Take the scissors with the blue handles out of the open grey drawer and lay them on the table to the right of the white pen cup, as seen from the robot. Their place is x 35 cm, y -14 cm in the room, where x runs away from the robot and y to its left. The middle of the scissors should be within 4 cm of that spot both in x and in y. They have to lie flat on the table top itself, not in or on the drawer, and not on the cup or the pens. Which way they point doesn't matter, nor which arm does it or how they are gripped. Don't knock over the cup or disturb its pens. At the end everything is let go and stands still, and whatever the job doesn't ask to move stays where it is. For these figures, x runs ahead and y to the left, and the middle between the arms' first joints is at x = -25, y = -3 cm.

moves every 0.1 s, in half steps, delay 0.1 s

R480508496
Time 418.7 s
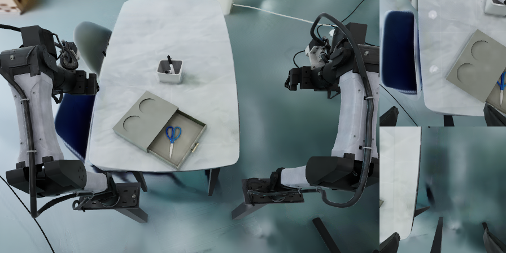C561 R592640366498587548600502502092 L416640362500589546600500500092

R461516492
R430526485502504500500
R413526475506508499500
R394534469506514499500
R386542467506520499500
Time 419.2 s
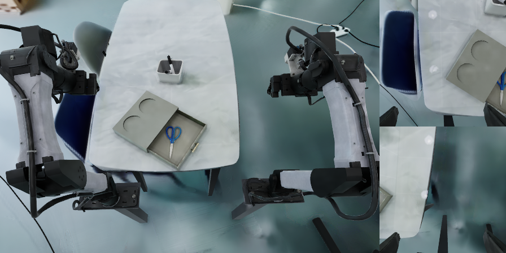C561 R576647363493588546600503509092 L416640362500589546600500500092

R384552471506526501500
R387554473506530501500
R391554476508534502491
R387558482508534502491
R386564486508532500490
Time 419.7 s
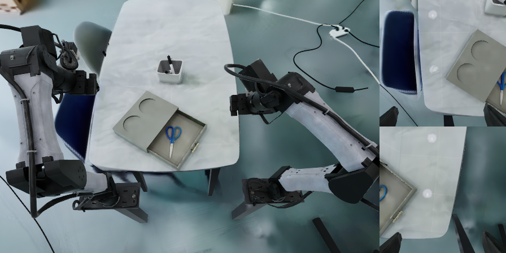C561 R546660355494589546600502510086 L416640362500589546600500500092

R384564487510530502494
R382566487512528503491
R382568487512526503493
R380570486510522502490
R373564489511520506493
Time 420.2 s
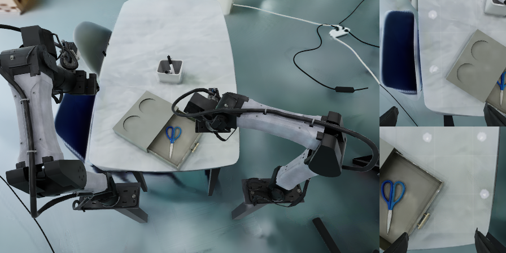C561 R519678348500589545600499502070 L416640362500589546600500500092

R367554492514518511491
R367554492514518511494
R382552495514516511500
R396546498512514511500
R421530503512510509500
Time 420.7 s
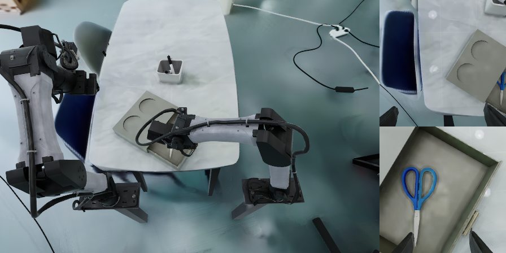C561 R494696343503588547600498496060 L416641362500589546600500500092

R433516506512508509500
R457500509510506508500
R471488512510506508500
R479480514510504508500
R481480514509504506500
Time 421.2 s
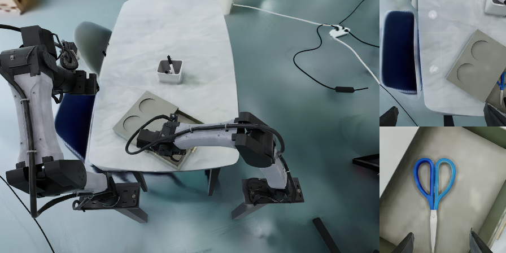C561 R487703341504588547600500493060 L416641362500589546600500500092

R481482512509502506500
R483482513509502506500
R490488510507502504500
R490492506
R493496503
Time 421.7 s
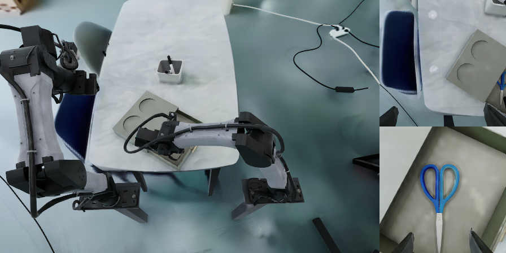C561 R485700343502586550600502492060 L416641362500589546600500500092

hold
hold
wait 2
R499512514500500500491
R498524528500500500491
R502538529498498498483
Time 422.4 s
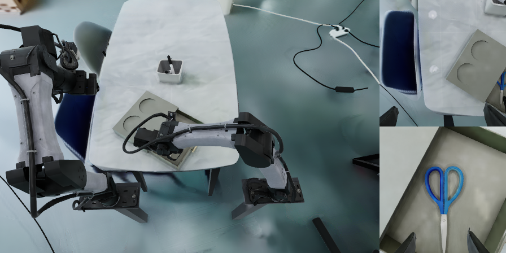C561 R483701343500586552600505491053 L416641362500589546600500500092

R511544525497498493487
R520546521496498491494
R524546513496498489500
R527544510496498489500
R527540506496498489495
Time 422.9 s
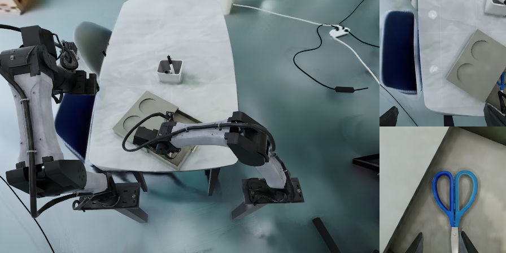C561 R480706347498585553599508492038 L416641362500589546600500500092

R527538506496498489495
R528538504494500489500
R530538504494500489500
R529538506496500491500
R527532506496500491500
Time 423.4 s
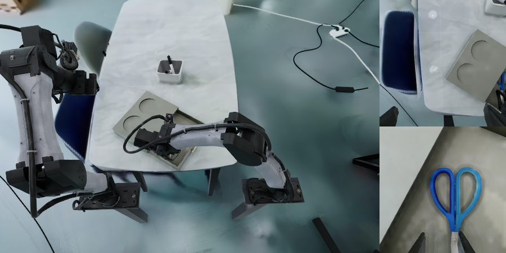C561 R480709347498585553599507492034 L416641362500589546600500500092

R528526504496500489500
R528522504496500489500
R528520504496500491500
R526518504496500491500
R528518504496500491500
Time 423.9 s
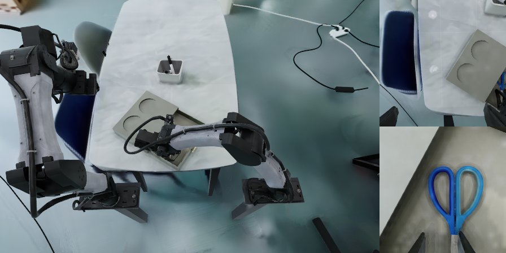C561 R480711347499585553599507492034 L416641362500589546600500500092

R522514503495500493500
R516510501497498495500
R506504499
hold
hold
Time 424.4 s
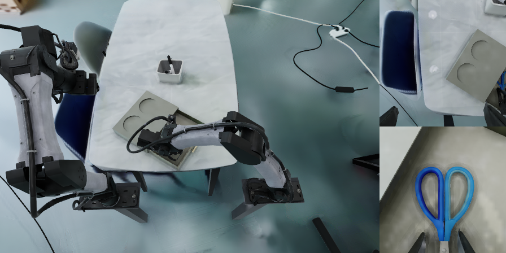C561 R483713348502585552600503492034 L416641362500589546600500500092

hold
hold
hold
hold
hold
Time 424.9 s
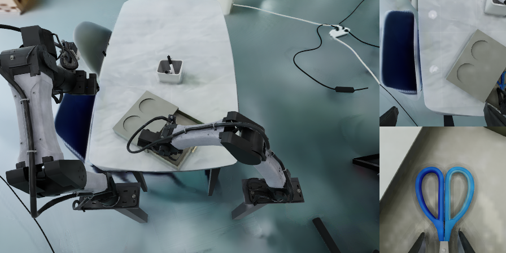C561 R483713348501585552600503493034 L416641362500589546600500500092

hold
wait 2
R500500498498502500467
R500500498498500500467
R497500497498500502487
R497500497500500502487
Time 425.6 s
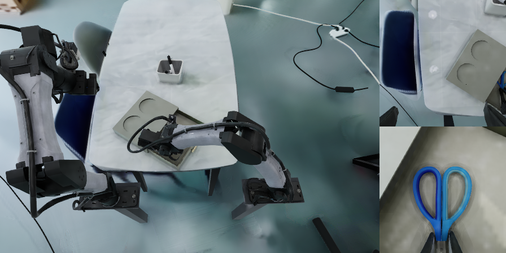C561 R484713348501586552600503493015 L416641362500589546600500500092

R498498498500500500487
hold
R506488493
R515476489
R517452487
R511430488
R497408497505500507490
R485392505510502512490
R471404512513500517490
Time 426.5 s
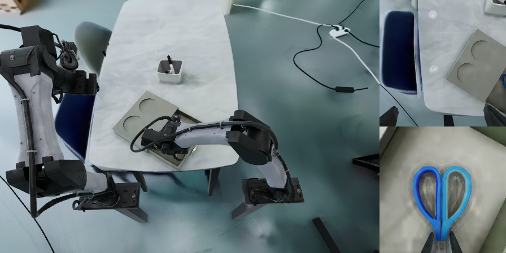C561 R490709345508588546600495493014 L416641362500589546600500500092

R466424513515500517490
R473444513514500513490
R477452511512500511490
R477454511512500513490
R477454511514500513490
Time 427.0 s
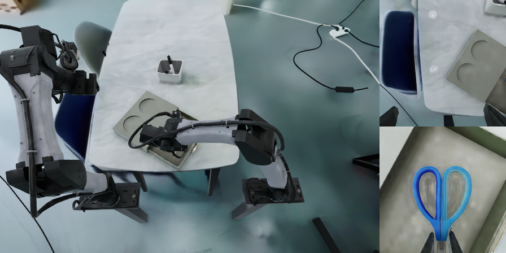C561 R489704345505588546600498492014 L416641362500589546600500500092

R483458513512502511490
R487466512511502506490
R492480509507500504490
R499494504
hold
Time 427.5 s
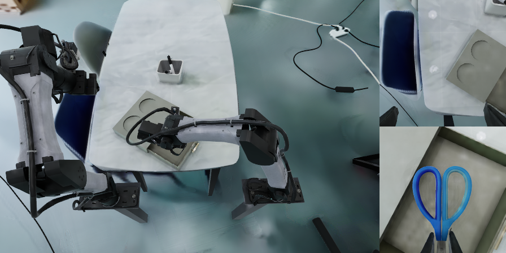C561 R486698347501586550600503491014 L416641362500589546600500500092

hold
R503504497
R503504497
R502504498
R504504499
R504506499
R504506499
R504506499
R511504517
R519502535500496498490
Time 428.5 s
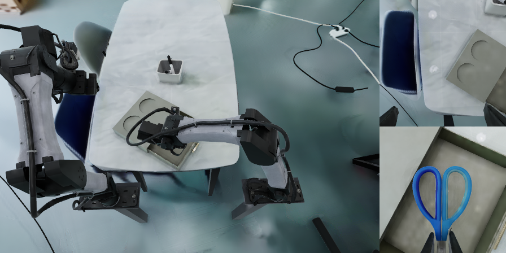C561 R487698347501586551600503492014 L416641362500589546600500500092

R530498560500490498490
R545496585498488498490
R558496609497482495490
R562500618495476493490
R565506625493470492490
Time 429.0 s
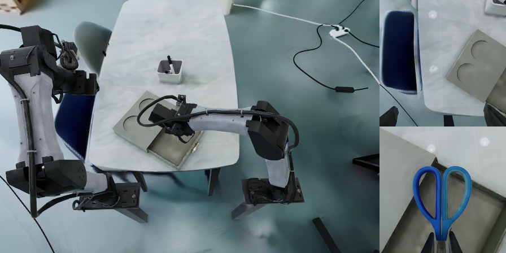C561 R493696363497584554600507495014 L416641362500589546600500500092

R567510627491466492490
R565512625491464492490
R561514624491462492490
R553518626491460494490
R545520634492460498490
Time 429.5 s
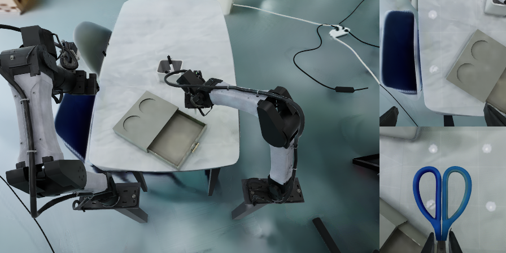C561 R510695391494585553600503507014 L416641362500589546600500500092

R540530638492460500490
R542540636492460500490
R538546635492460500490
R539550633491460502490
R535560620493466503490
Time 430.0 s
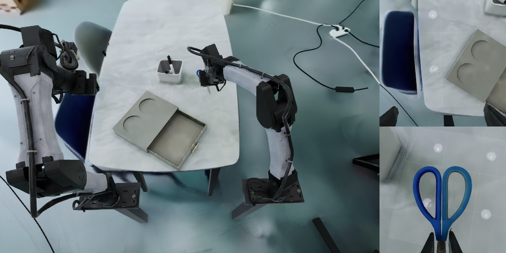C561 R523697421487585550598501522014 L416641362500589546600500500092

R532566609495474505490
R520574580493480505490
R510578559494484507490
R501572533494486507490
R496564520494490507490
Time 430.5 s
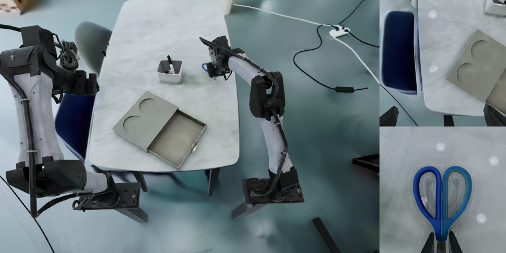C561 R531707440484586548595500531014 L416641362500589546600500500092

R493544515496492507490
R493532513496494507490
R493526513496494507490
R494526511496496507490
R496530509494496507490
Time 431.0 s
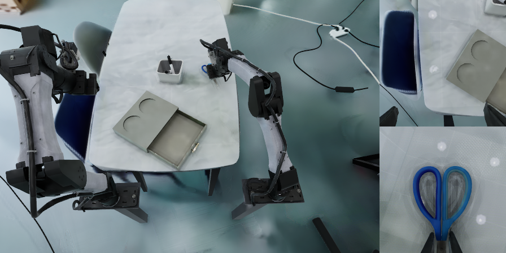C561 R531710441483586548594500533014 L416641362500589546600500500092

R496534507494496507490
R499530504494496507490
R500516500497498505490
hold
hold
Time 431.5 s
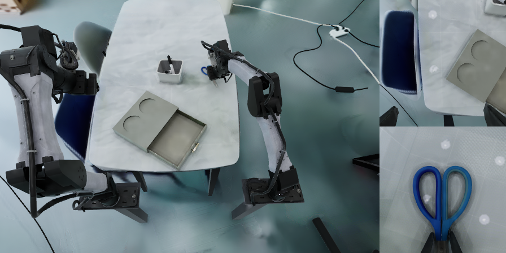C561 R531714442480587546594504534014 L416641362500589546600500500092

hold
hold
hold
hold
R500502498498500498517
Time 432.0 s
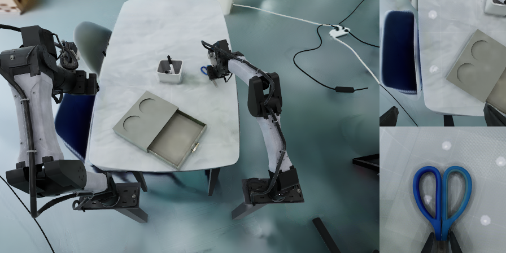C561 R530713442479586546594505535014 L416641362500589546600500500092

R500502498498500498517
R500502500498500498513
hold
hold
hold
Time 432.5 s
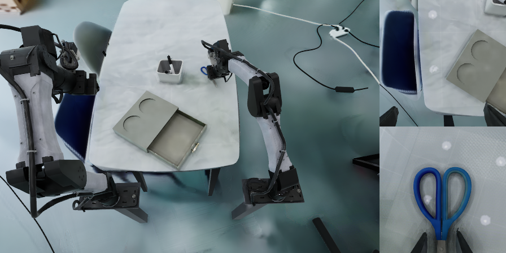C561 R530713442479586546594505535030 L416641362500589546600500500092

R501480494500500500507
R502458490500500500507
R508424471502500500517
R516390454504500501514
R521374441508500502516
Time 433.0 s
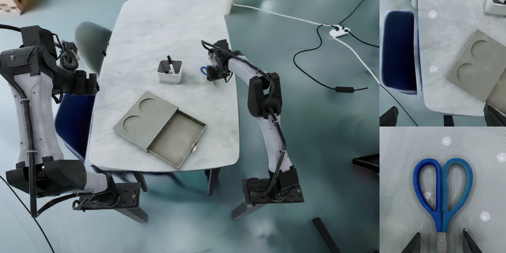C561 R531713439480589542594505535047 L416641362500589546600500500092

R521370441511500504510
R515408458509500504505
R509448477506500501500
R507480487
R505488487
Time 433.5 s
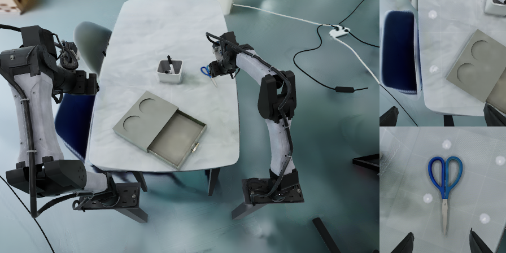C561 R534697432479587545594505535060 L416641362500589546600500500092

R504486489
R504484489
R504478493
R503476497
R500480500
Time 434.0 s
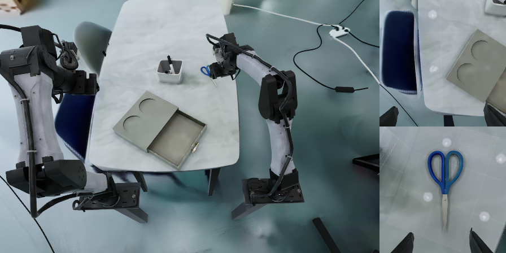C561 R534697430479587544594505535060 L416641362500589546600500500092

R500490502
hold
R500504500
R500504500
R500504500
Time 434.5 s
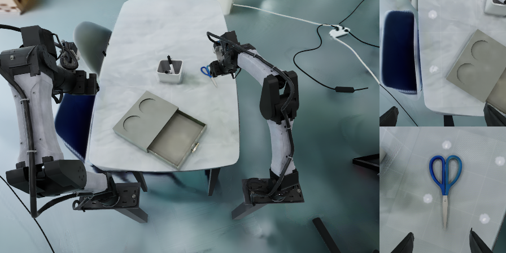C561 R534694430479586545594505535060 L416641362500589546600500500092

hold
hold
hold
hold
hold
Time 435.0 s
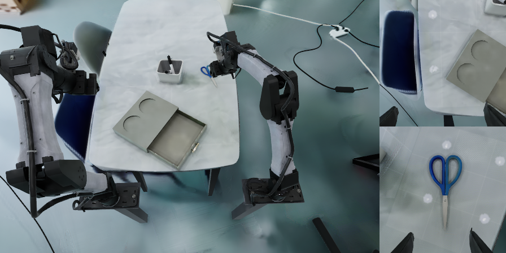C561 R534695430479586546594505535060 L416641362500589546600500500092

hold
hold
hold
hold
hold
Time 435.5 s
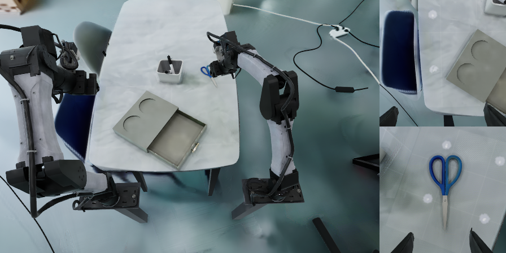C561 R534695430479586546594504535060 L416641362500589546600500500092

done
